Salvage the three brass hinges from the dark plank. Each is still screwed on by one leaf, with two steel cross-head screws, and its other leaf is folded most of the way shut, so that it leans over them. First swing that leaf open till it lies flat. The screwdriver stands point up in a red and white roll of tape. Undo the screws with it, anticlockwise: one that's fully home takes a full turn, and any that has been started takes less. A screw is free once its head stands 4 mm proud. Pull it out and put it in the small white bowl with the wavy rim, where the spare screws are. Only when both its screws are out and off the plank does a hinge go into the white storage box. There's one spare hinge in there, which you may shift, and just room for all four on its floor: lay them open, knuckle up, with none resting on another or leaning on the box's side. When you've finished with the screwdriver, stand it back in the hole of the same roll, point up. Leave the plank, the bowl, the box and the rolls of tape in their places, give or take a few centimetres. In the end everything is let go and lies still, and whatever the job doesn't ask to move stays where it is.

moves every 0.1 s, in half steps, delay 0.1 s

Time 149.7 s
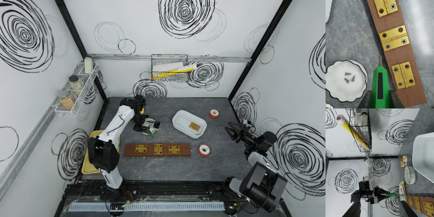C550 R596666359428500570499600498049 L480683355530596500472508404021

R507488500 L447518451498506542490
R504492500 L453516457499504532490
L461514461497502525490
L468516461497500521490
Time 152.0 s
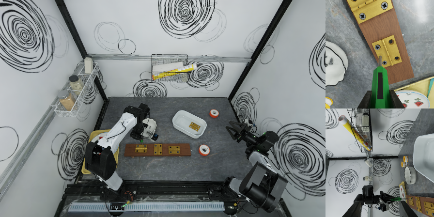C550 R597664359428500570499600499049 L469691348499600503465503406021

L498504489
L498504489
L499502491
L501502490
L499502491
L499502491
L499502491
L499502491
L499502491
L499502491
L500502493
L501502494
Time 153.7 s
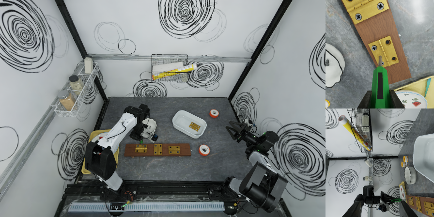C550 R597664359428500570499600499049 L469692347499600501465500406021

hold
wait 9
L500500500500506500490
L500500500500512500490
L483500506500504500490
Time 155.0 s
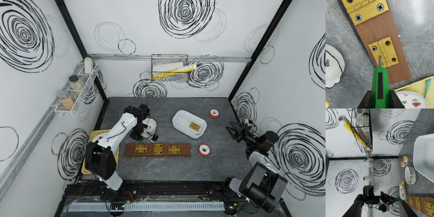C550 R597664359428500570499600499049 L469692346499600501464500407021

L468502509500498500490
L468502509500494500490
L468502509501492502490
L473500510501494502490
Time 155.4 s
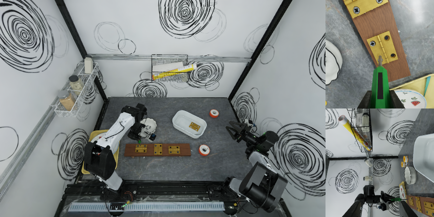C550 R597664359428500570499600499049 L466692347499600500467500406021

L473500510501494502490
L473502510501494502490
L479502509
L488506503504500500490
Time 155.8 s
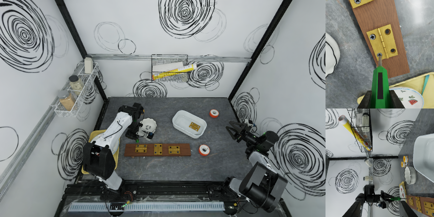C550 R597664359428500570499600499049 L462692348499600500471500404021

L492510498509502499490
L494514499513502499490
L494510506517502496490
L498506516515502497490
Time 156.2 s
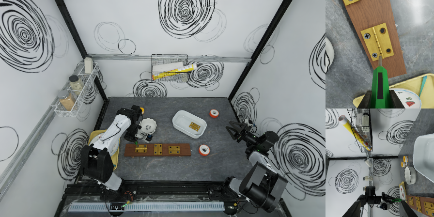C550 R597664359428500570499600499049 L461694345500600501472501404021

L499502520511502498490
L500502522509502499490
L499502517507502500490
L498502516
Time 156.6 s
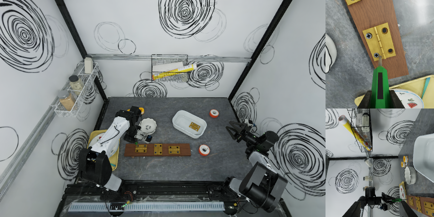C550 R597664359428500570499600499049 L461694346501600504472504404021

L500502514
L499500513
L499500513
L499500513
L499500513
L499500513
L498500511
L497502509
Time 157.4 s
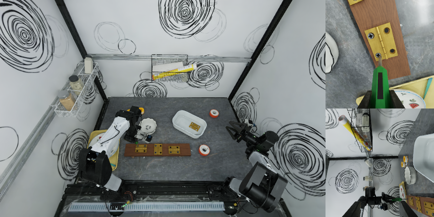C550 R597664359428500570499600499049 L461694347501600506471506404021

L497502507
L496502505
L497502502
L497502502
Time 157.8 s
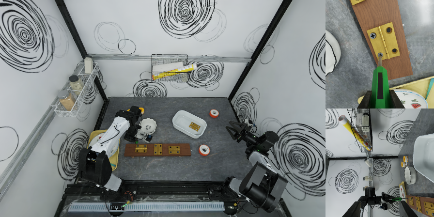C550 R597664359428500570499600499049 L461694347501600507471507405021

L497502502
L497502502
L497502502
L497502502
L497502502
L497502502
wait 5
L497506502496498500490
L496512505494496502490
L494516506491494501490
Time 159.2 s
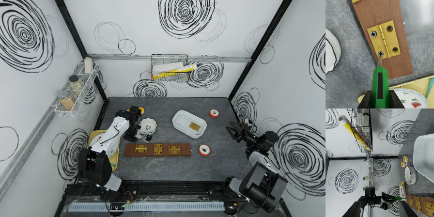C550 R597664359428500570499600499049 L460695348501600507471507404021

L499512506494496502490
L500504504
hold
L502498503
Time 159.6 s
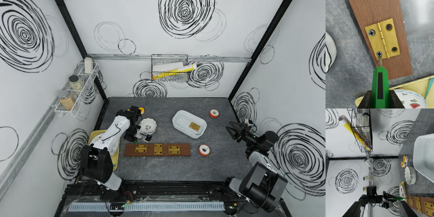C550 R597664359428500570499600499049 L459697348500600504472503404021

L502498503
L502498503
L502498503
L502498503
L502498503
L502498503
L502496503
L502496503
L503496501
hold
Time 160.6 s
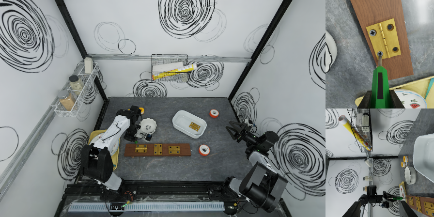C550 R597664359428500570499600499049 L460697348500600504473503404021

hold
L503500498
L508502497497502499490
L508502497
L505502497
L505500497
L505500497
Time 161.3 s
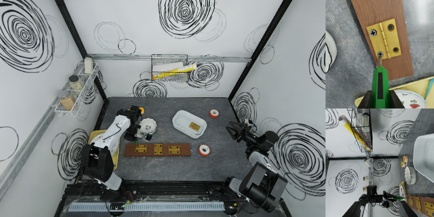C550 R597664359428500570499600499049 L460697349499600503473503404021

L505500497
L505500497
L505500497
L505500497
L504500495
L502500496
L502500496
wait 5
L502502496
L503504498
L503504498
L502506499497500499490
L502508499
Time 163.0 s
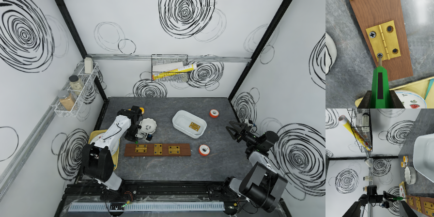C550 R597664359428500570499600499049 L460697348499600503473502404021

L502508499
L502512499494500502490
L500518500492500503490
L500518500492500503490
